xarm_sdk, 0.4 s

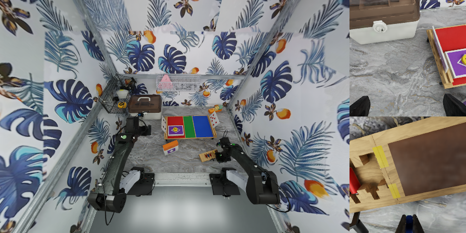R 129 -305 31, -1 -1 -100, 4 -100 1, 9. L 285 278 270, 73 -7 -68, -10 -100 0, 89. Camera -122 62 899, 63 0 -78, 0 -100 1
right.set_servo_cartesian([129.4, -305.0, 31.3, 179.6, 0.5, 2.4])
right.set_gripper_position(85)
left.set_servo_cartesian([284.5, 278.2, 270.2, -179.9, -46.8, -5.5])
left.set_gripper_position(826)

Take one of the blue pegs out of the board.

right.set_servo_cartesian([128.9, -305.4, 15.6, 179.6, 0.0, 2.2])
right.set_gripper_position(0)
left.set_servo_cartesian([284.5, 278.2, 270.0, -180.0, -46.8, -5.5])
left.set_gripper_position(833)
